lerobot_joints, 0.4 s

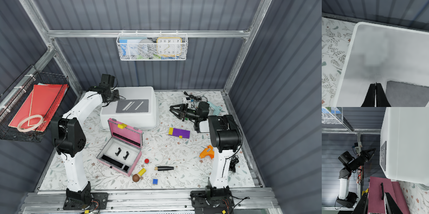R joints 3 118 55 61 -67 88, 439 -130 162, 35 94 1, 1 1 -100, 23. L joints -12 118 106 -42 -15 -17, 532 235 172, 61 11 -78, 18 -98 0, 0. Camera -133 -60 867, 64 0 -77, -2 -100 -1
{"right_j1.pos": 2.6, "right_j2.pos": 117.9, "right_j3.pos": 54.8, "right_j4.pos": 61.4, "right_j5.pos": -67.2, "right_j6.pos": 88.2, "right_grip.pos": 25, "left_j1.pos": -11.9, "left_j2.pos": 117.9, "left_j3.pos": 106.0, "left_j4.pos": -42.0, "left_j5.pos": -14.7, "left_j6.pos": -16.7, "left_grip.pos": 0}

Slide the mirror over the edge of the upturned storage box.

{"right_j1.pos": 2.2, "right_j2.pos": 120.1, "right_j3.pos": 53.6, "right_j4.pos": 63.3, "right_j5.pos": -66.0, "right_j6.pos": 88.9, "right_grip.pos": 24, "left_j1.pos": -11.9, "left_j2.pos": 117.9, "left_j3.pos": 106.0, "left_j4.pos": -42.0, "left_j5.pos": -14.7, "left_j6.pos": -16.7, "left_grip.pos": 0}
